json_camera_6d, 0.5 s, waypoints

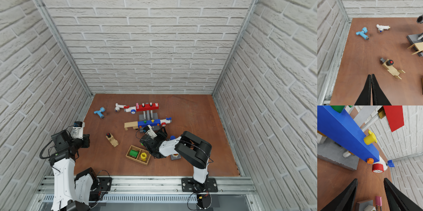R 16 175 913, 25 -48 84, 57 -63 -53, 55. L -433 186 801, 1 -18 98, 100 1 -1, 0. Camera 889, 0 -64 -77
{"right": {"position": [0.016, 0.175, 0.913], "rotation": [-0.780, -0.613, -0.123, 0.575, -0.625, -0.528], "gripper": 0.055}, "left": {"position": [-0.433, 0.186, 0.801], "rotation": [0.005, -0.984, -0.178, 1.000, 0.006, -0.005], "gripper": 0.000}}

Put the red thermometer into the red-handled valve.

{"right": {"position": [0.023, 0.166, 0.905], "rotation": [-0.789, -0.605, -0.102, 0.531, -0.590, -0.608], "gripper": 0.055}, "left": {"position": [-0.433, 0.186, 0.801], "rotation": [0.005, -0.984, -0.178, 1.000, 0.006, -0.005], "gripper": 0.000}}
